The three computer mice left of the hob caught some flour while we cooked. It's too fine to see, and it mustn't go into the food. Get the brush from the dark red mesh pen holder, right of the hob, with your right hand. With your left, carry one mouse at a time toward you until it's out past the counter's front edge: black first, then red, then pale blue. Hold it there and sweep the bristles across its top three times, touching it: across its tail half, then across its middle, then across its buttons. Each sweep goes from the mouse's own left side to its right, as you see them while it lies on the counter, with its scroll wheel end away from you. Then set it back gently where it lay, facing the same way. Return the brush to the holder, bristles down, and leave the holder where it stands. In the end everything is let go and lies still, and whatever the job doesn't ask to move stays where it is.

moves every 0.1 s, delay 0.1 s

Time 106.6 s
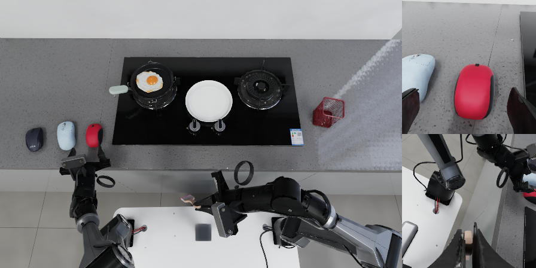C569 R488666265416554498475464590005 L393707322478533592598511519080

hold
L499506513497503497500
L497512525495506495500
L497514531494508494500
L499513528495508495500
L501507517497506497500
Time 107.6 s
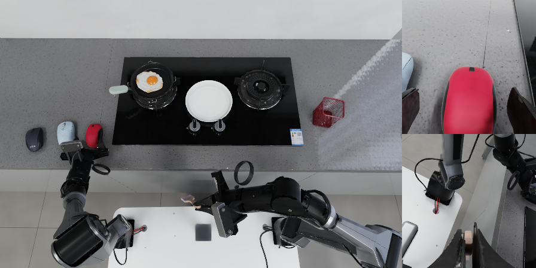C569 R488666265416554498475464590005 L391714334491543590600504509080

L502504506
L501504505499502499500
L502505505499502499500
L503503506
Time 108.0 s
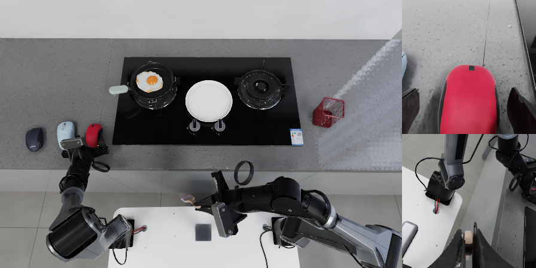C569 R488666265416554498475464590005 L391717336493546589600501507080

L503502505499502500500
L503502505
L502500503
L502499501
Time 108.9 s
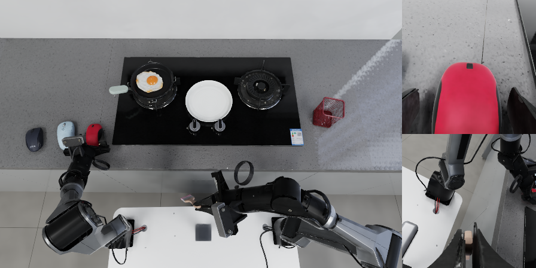C569 R488666265416554498475464590005 L391720338495548588600500505080

L501496500
L500497499
L500498499
hold
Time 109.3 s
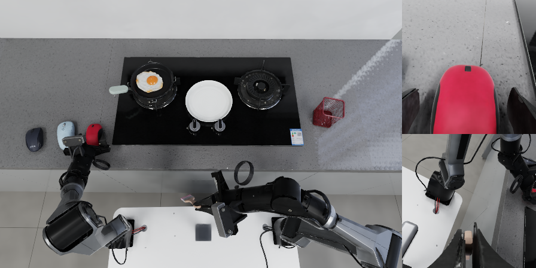C569 R488666265416554498475464590005 L391719338495547588600500505080

hold
hold
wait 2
L501505499
L501509499
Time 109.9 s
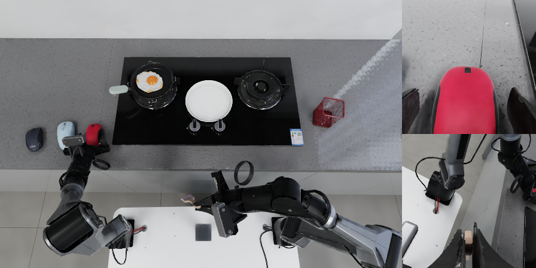C569 R488666265416554498475464590005 L391718338495546588600501505080

L501508499499500499460
L502507500499501498460
L502505501499501498460
L502505501499501498460
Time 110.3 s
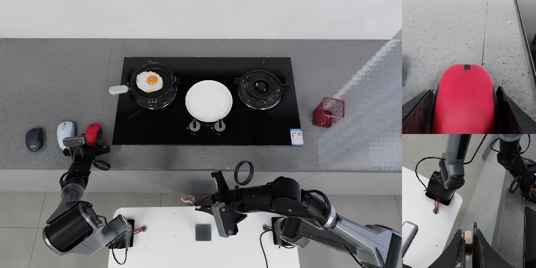C569 R488666265416554498475464590005 L391719338494546588600502506055

L502506500499501498460
L502506500499501498460
L505492496502501501490
L508478492505500504490
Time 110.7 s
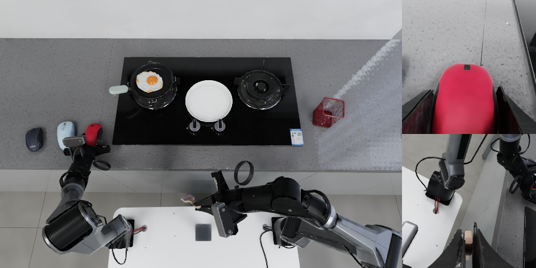C569 R488666265416554498475464590005 L391719338495546589600501505055

L514468483509500506490
L519461477511500508490
L518463474513497506490
L515464474513494503490
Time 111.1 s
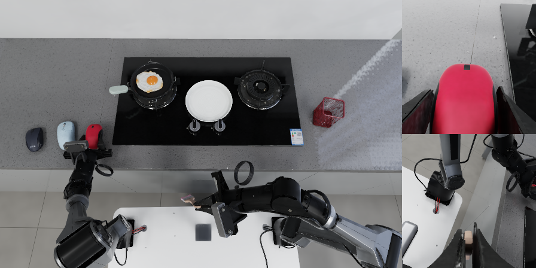C569 R488666265416554498475464590005 L396710332493537593600507505055

L506470478513489498490
L498474481512484494490
L498485482509485493490
L501493481506487495490
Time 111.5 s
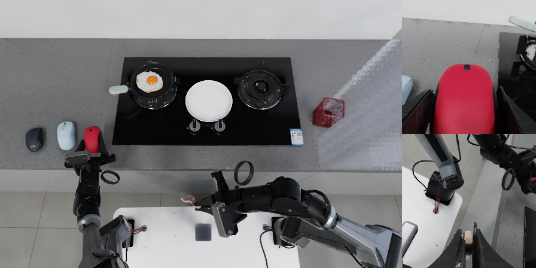C569 R488666265416554498475464590005 L400699324481522596598503518055

L516498489503498497490
L530499497501508499490
L536497503502513500490
L540495506502517501490
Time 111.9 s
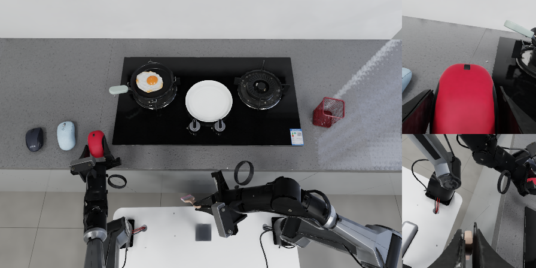C569 R488666265416554498475464590005 L406700321483522596599500517055

L542494507502519502490
L545494505502522501490
L548493504503523502490
L550494502502524500490
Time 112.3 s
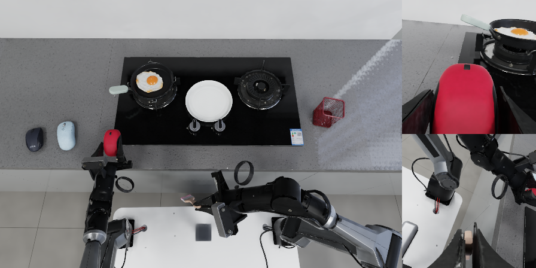C569 R488666265416554498475464590005 L418700322502522598600500498055

L550496499501523500490
L548497496500523499490
L547497494500523500490
L545496491500523501490
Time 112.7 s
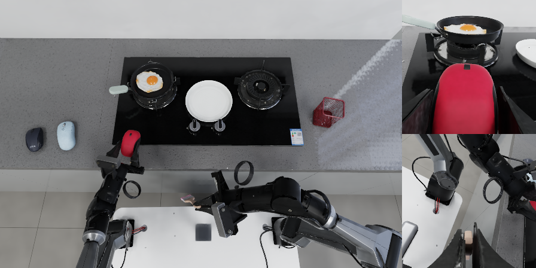C569 R488666265416554498475464590005 L434700321526521594596501473055

L544496489501522502490
L542495486501522502490
L540494484502521502490
L538494482502521502490
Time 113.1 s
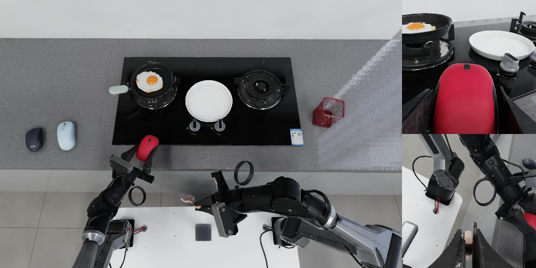C569 R488666265416554498475464590005 L450700314551523583584504446055

L536495480502521503490
L534496478501520503490
L532497476501520503490
L529498475500519503490
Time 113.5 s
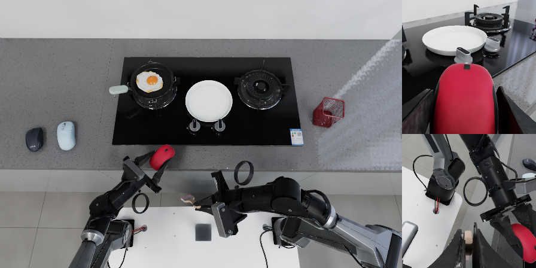C569 R488666265416554498475464590005 L461701306569525567568507427055

L527498474500519503490
L524499474500518503490
L521500474500517503490
L517501476499515503490
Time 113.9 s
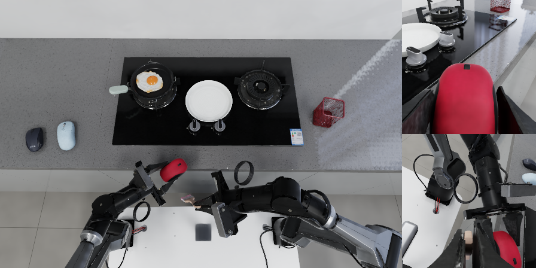C569 R488666265416554498475464590005 L470703295582529549548510413055

L513501480499513503490
L510500485499509502490
L507499489499507501490
L505498494499504501490
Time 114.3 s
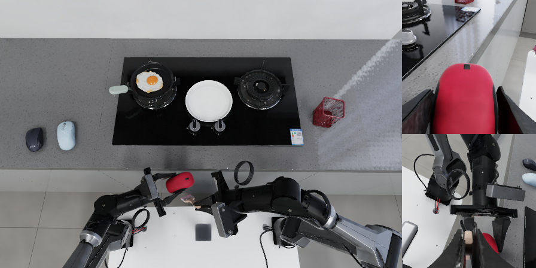C569 R488666265416554498475464590005 L474704286588534534532511406055

L504498497499503500490
L504498499499501500490
L503497501500500500490
L502497502500500500490
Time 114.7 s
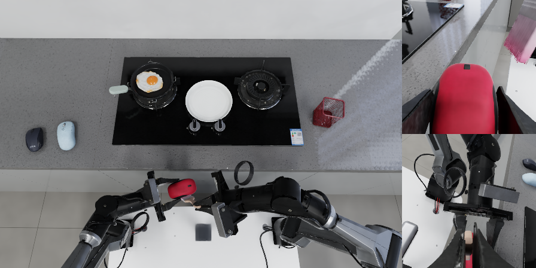C569 R488666265416554498475464590005 L475705282589536527525511404055

L501498504500499500490
L501497503499499500490
L501496505
L501496507500497499490
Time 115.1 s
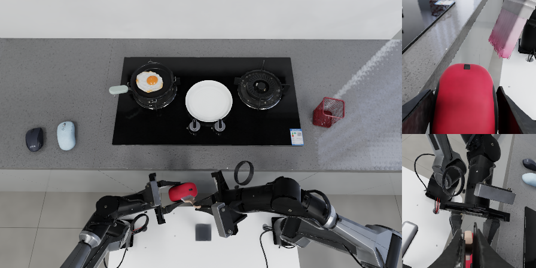C569 R488666265416554498475464590005 L476706280590538523521511403055

L501495509500496498490
L500495511500496498490
L499495512500495498490
L499495512500495498490
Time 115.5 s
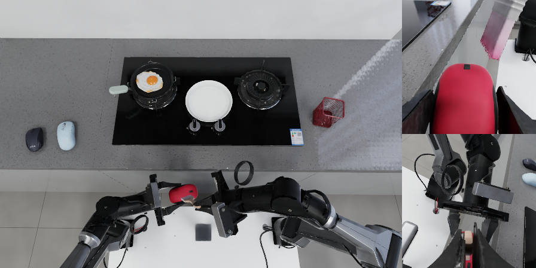C569 R488666265416554498475464590005 L476706279590537522519511403055

L500496510500496498490
L500498509500496499490
L499500507500497500490
L499501504
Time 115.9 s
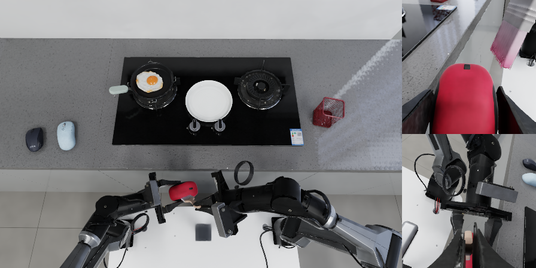C569 R488666265416554498475464590005 L476704281590535525523511403055

hold
hold
hold
R487498508500502499495
R474496515500503498495
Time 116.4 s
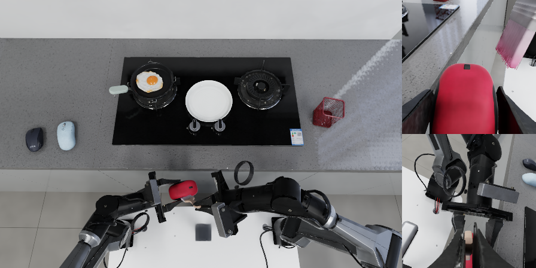C569 R487665266416555498475464590005 L476704282590536526523511403055

R473496517500504498495
R472502521499504497495
R471507523499503496495
R474508521499503496495
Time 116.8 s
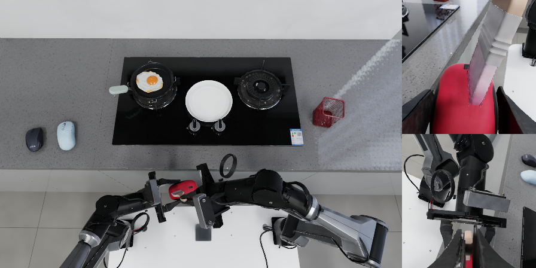C569 R478666270419558499475467591005 L476704282590536526524511403055

R485510514499502497495
R495510509500502497495
R502504501501501499495
R505498496502500501495
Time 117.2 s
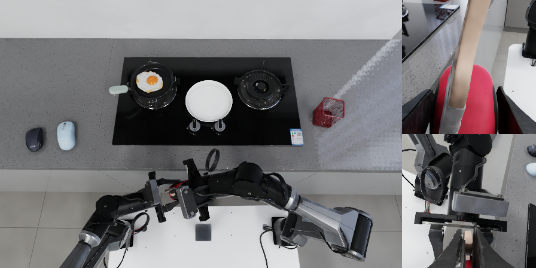C569 R472670274422562498474471592005 L476704282590536526524511403055

R508499490502498501495
R510499487502497500495
R511501484501496500495
R511502482501496499495
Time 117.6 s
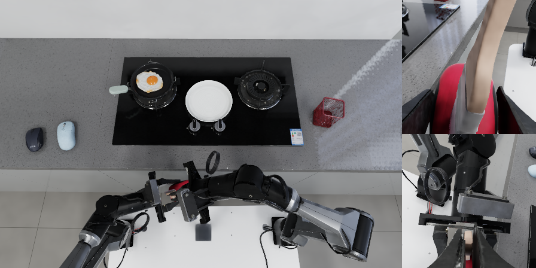C569 R472671272421562497473471592005 L476704282590536526524511404055

R511505483501496499495
R511507484500496498495
R511494488502497502495
R511481490503498505495
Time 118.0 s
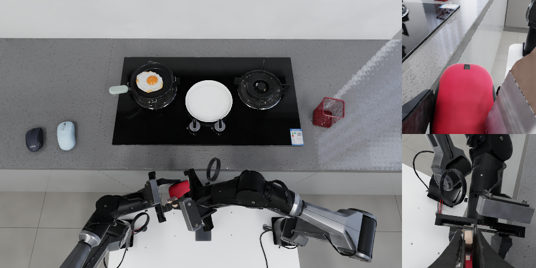C569 R474672267422562493469471591005 L476704282590536526524511403055

R513478504504503506495
R515479517504507506495
R514489529502510503495
R512498537501512500495
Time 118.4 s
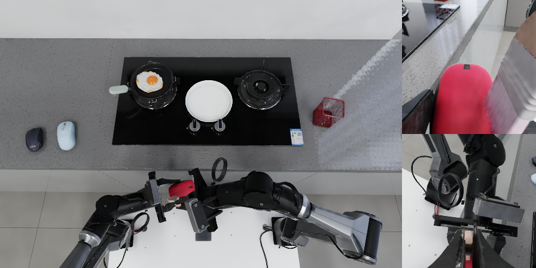C569 R476668268419559496472468591005 L476704282590536526524511403055

R509506526500508498495
R505511513499504497495
R505509500500500497495
R507507493
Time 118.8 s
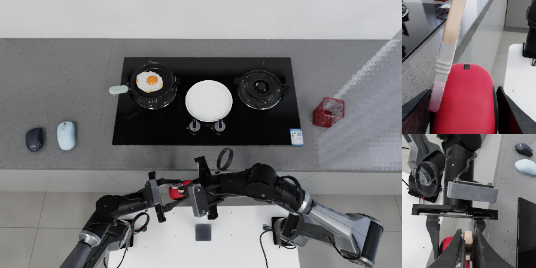C569 R478669276420560503480469593005 L476704282590536526524511403055

R508505487500497499495
R510503483501496499495
R511504481501496499495
R511506480500495499495
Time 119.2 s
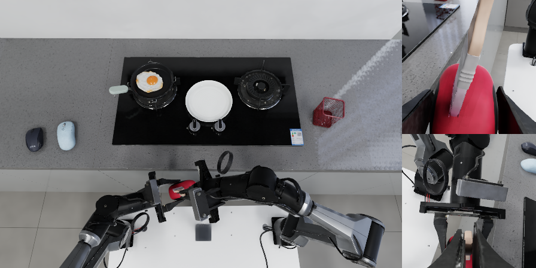C569 R479670273420560500477469592005 L476704282590536526524511403055

R511508483500496498495
R510509485500496498495
R510498486501497501495
R511485488503498504495
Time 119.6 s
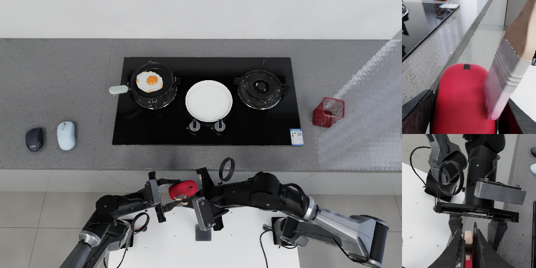C569 R480671268420560497473469591005 L476705282590536526524511403055

R515484505503504505495
R518487523503510504495
R519498536502514501495
R518510540500515497495
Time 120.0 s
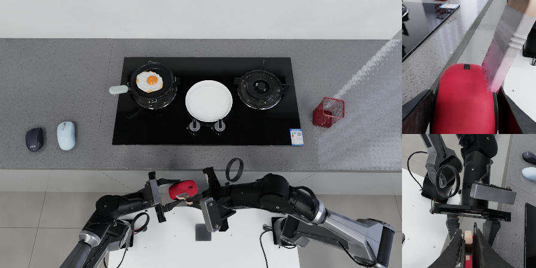C569 R484667270418557502479466592005 L476705282590536526524511403055

R514512529500511497495
R509514516499506496495
R505517507498502495495
R506513499499500497495
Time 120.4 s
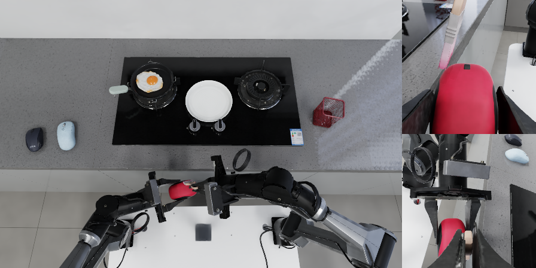C569 R487670278420559510488468594005 L476705282590536526524511403055

R507510493500499498495
R508507487500497499495
R509505482501496499495
R510507480501495499495
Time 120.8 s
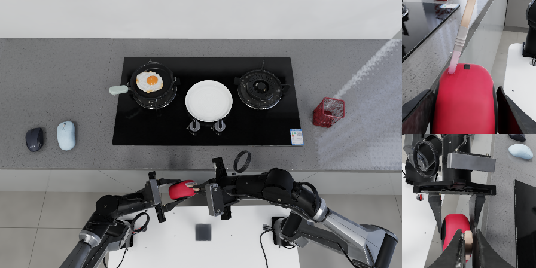C569 R488671275420560508486469594005 L476705282590536526524511403055

R510510479500495498495
R510512482500495498495
R509513484499496497495
R501493485502494502495
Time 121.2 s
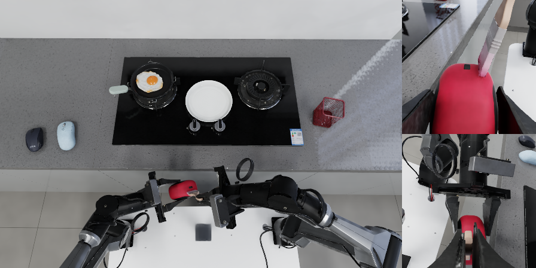C569 R490673270420559504481468593005 L476705282590536526524511403055

R492472484504493506495
R493473489504495506495
R496483494503497504495
R499497500
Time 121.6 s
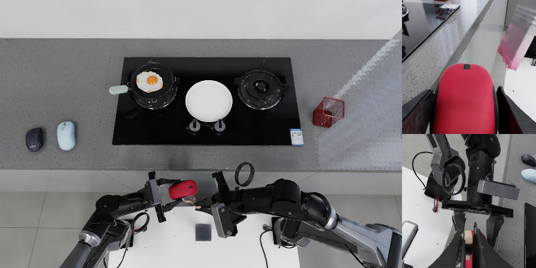C569 R488666265416555500477465591005 L476704282590536526524511404055

hold
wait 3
L495495514501493497490
L490491528501485495490
L485489537502480493490
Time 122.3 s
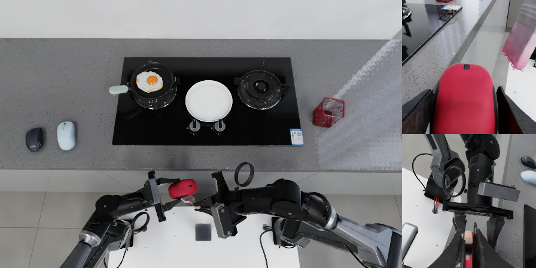C569 R488666265416555500477464590005 L475703284589534529527511404055

L481490541502478493490
L477492540502478494490
L475496537501478495490
L473499534500478496490
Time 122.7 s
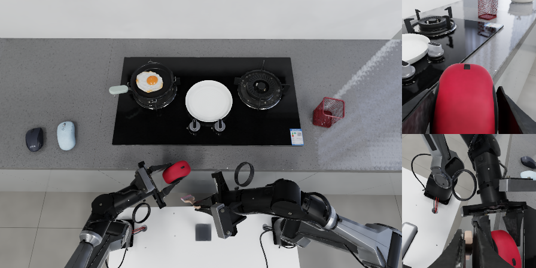C569 R488666265416555500477464590005 L469697298581523554553511416055

L472501532499479496490
L470502530498479496490
L469503527499480497490
L466504524498480497490
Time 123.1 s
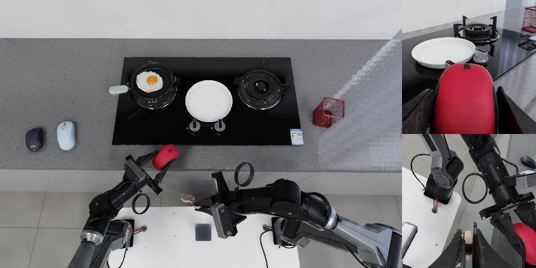C569 R488666265416555500477464590005 L459696309566519573573507432055

L465505522498481498490
L465505520498481498490
L465505518499481498490
L463502515501481499490
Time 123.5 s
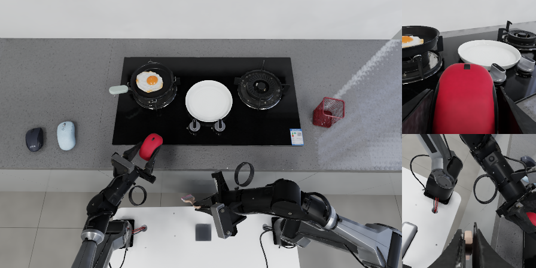C569 R488666265416555500477464590005 L448696317550518585586503449055

L461500513502481500490
L462498510503482501490
L463496507504483502490
L464495504504484503490
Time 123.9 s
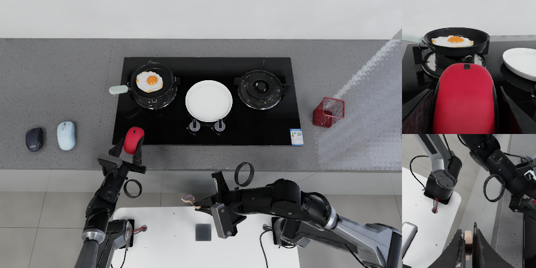C569 R488666265416555500477464590005 L434696322527516595596501473055

L464494503505484504490
L463495500504484504490
L462496498504483504490
L472496497503488504490
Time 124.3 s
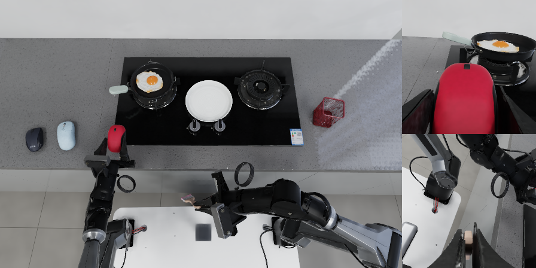C569 R488666265416555500477464590005 L417696324501515599600501499055

L472495495503488505490
L469494494503487505490
L475494494503489505490
L480493499502494504490
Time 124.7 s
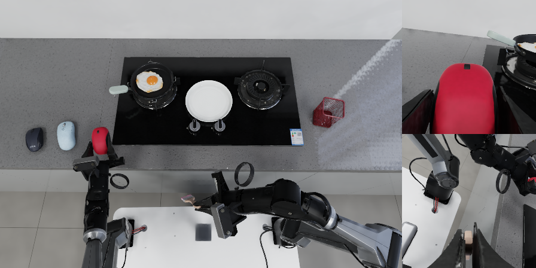C569 R488666265416555500477464590005 L407697322484517597599501516055

L484493504501499504490
L494497512499508506490
L506500519497517508490
L514506521494521509490
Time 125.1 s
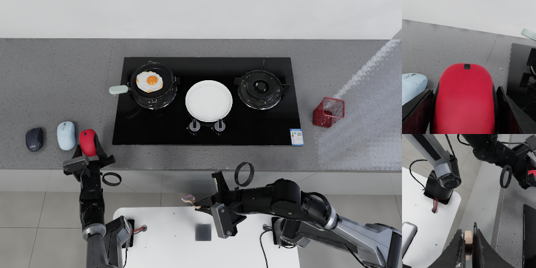C569 R488666265416555500477464590005 L397699323478521595597503522055

L516511520492521510490
L507516523492517506490
L498517527493512501490
L492517530493510499490
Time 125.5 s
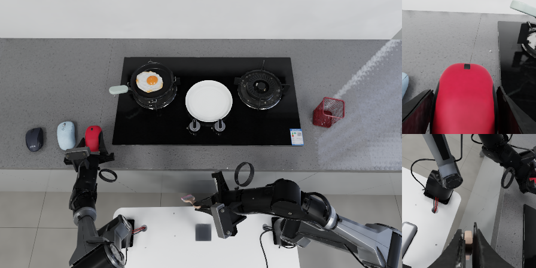C569 R488666265416555500477464590005 L397707331491533594600507507055

L495509523496508500490
L500506516498507500490
L504505512499506499490
L506506508499506499490
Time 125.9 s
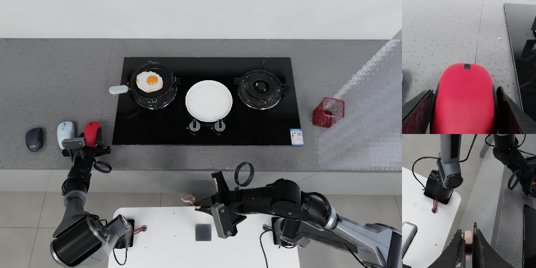C569 R488666265416555500477464590005 L393713336494540591600504505055

L507505505499506499490
L508505504500506499490
L509504503500506499490
L510499503501506501490
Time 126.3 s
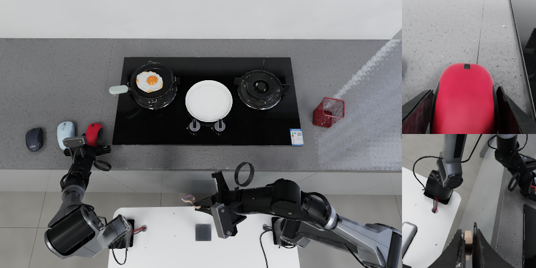C569 R488666265416555500477464590005 L392718337495546589600500505055

L510493503503506502490
L511483489506504504526
L511473476509501506526
L513474473509500507521
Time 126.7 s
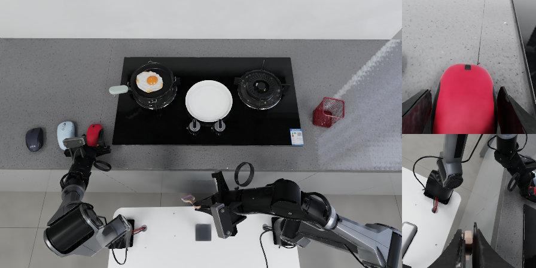C569 R488666265416555500477464590005 L392717336494545589600500506068

L515481478507501506500
L514488485505502505500
L511491488504502504500
L510493489503502503500
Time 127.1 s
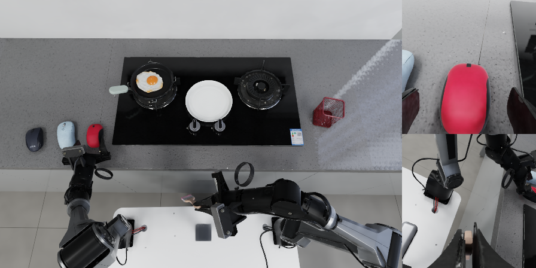C569 R488666265416555500477464590005 L393712329488539591599504511080

L510494490503502503500
L510495490503502503500
L510495490502503503500
L509496493502503503500
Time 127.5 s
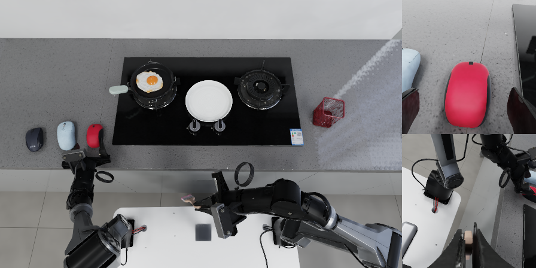C569 R488666265416555500477464590005 L393711326485537592599505514080

L510496496502504503500
L511498498501505502500
L511497499501505502500
L511497499501505502500
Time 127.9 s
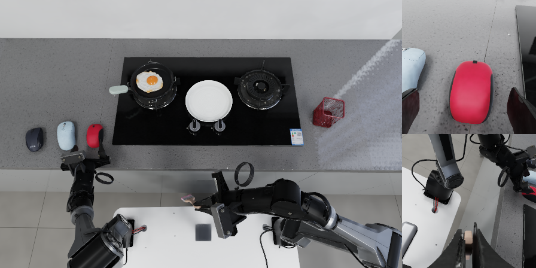C569 R488666265416555500477464590005 L392711325484536592599506515080

L511497499501505502500
L509499499501504501500
L507499500501503501500
L504499500
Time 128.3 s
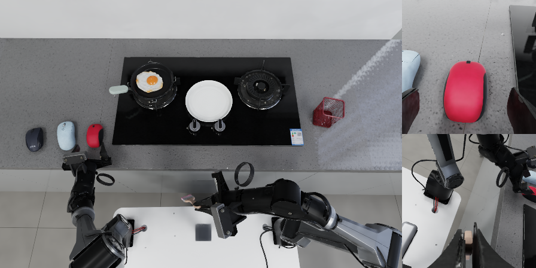C569 R488666265416555500477464590005 L394710325486536592599507512080

hold
hold
hold
hold
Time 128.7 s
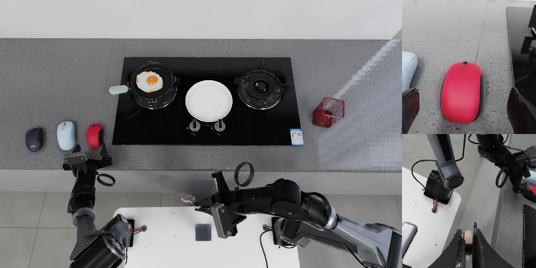C569 R488666265416555500477464590005 L395710325487535593599507511080

L485494501500497501500
L471488501501494502500
L464483503501492502500
L460485502500492501500
L460490501499491500500
